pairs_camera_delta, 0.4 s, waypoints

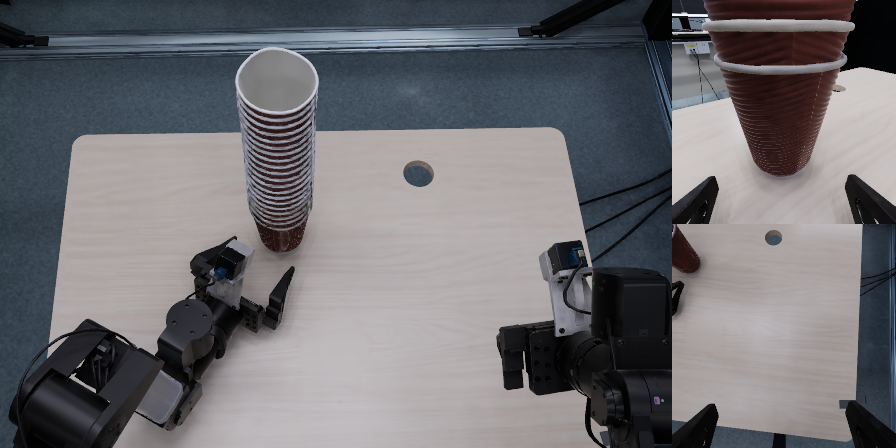R 230 124 894, -15 -9 98, 98 -12 14, 95. L -109 51 1160, 47 -71 53, 88 45 -18, 94. Camera 1091, 4 -46 -89

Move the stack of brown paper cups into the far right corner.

R: position x=-117 y=-38 z=+93 rotation rx=+25.4 ry=-13.1 rz=-3.9 | L: position x=-41 y=+28 z=-128 rotation rx=-6.3 ry=-2.9 rz=+1.2 grip=+1
